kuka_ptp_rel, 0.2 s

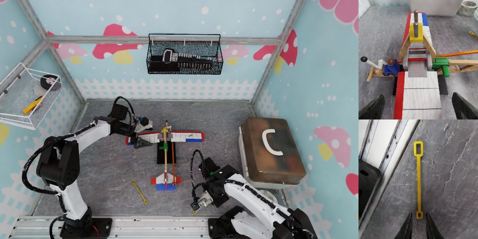R joints 33 60 33 -63 -4 -90, 106 -223 47, -4 6 -100, 84 53 0, 19. L joints -16 107 76 -31 53 56, 371 62 140, 5 -85 -53, -100 -7 0, 90. Camera -117 -75 883, 63 -1 -78, 0 -100 1

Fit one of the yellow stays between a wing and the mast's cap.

R: PTP_REL {A1 0.23, A2 0.90, A3 -2.41, A4 3.92, A5 -0.12, A6 0.26}
R: GRIP(18.4)
L: PTP_REL {A1 0.00, A2 -0.04, A3 -0.15, A4 0.11, A5 0.15, A6 -0.10}
L: GRIP(90.4)
